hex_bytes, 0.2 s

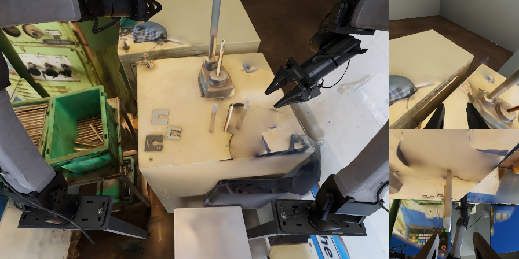R 214 395 344, -69 68 -23, 32 0 -95, 44. L -117 299 608, 67 36 65, 73 -19 -65, 30. Camera 535, 1 85 53, 100 -1 0

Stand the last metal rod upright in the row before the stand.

7FC8037F880080080082A800800800800800800ABF
